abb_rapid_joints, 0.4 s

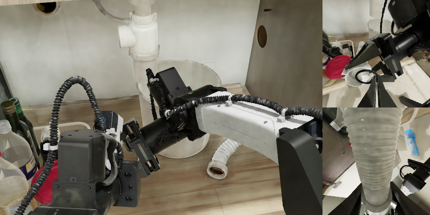R joints 23 96 74 -38 -67 71, 275 116 262, -19 92 -33, -57 -38 -73, 55. L joints -14 40 47 -40 8 -3, 242 86 284, 77 -34 -54, -32 -94 13, 4. Camera -162 88 772, 74 -13 -65, -17 -98 0
T_ROB_R: MoveAbsJ [23.1,95.8,73.6,-38.2,-67.4,71.1], vmax, fine, tool0;
T_ROB_R: g_MoveTo 54.8;
T_ROB_L: MoveAbsJ [-13.7,39.9,46.7,-39.8,8.5,-3.1], vmax, fine, tool0;
T_ROB_L: g_MoveTo 3.5;

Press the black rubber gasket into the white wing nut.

T_ROB_R: MoveAbsJ [23.1,95.8,73.6,-38.2,-67.3,71.0], vmax, fine, tool0;
T_ROB_R: g_MoveTo 14.0;
T_ROB_L: MoveAbsJ [-14.1,40.4,46.6,-39.1,3.4,-5.1], vmax, fine, tool0;
T_ROB_L: g_MoveTo 0.0;
